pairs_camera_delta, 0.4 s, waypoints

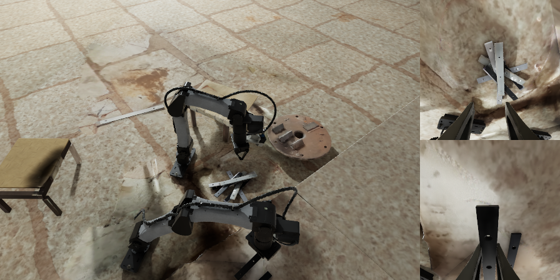R 179 388 957, 9 69 72, 65 51 -57, 21. L 138 65 1259, 9 76 65, 13 63 -76, 45. Camera 1112, 0 -69 -72

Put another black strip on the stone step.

R: position x=-1 y=+37 z=+2 rotation rx=+0.0 ry=-0.2 rz=+4.7 grip=-21 | L: position x=+5 y=+36 z=+1 rotation rx=-2.0 ry=-5.5 rz=-3.7 grip=-1
